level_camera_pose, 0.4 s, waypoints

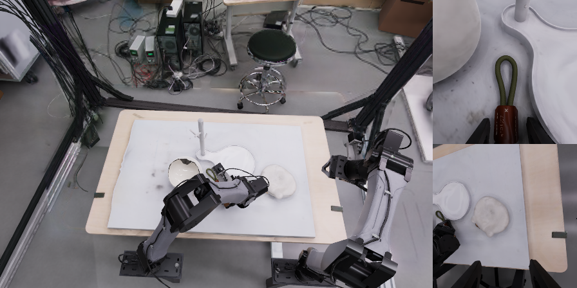R 373 753 361, -20 89 41, 95 28 -14, 55. L 17 985 412, -41 69 60, 82 -1 57, 42. Camera 1022, 0 85 52, 100 0 0
R593688340480589541595528486055 L504746353459569560582499557042

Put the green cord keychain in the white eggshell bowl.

R593688340480589541595528486054 L504746354459567562583499556042
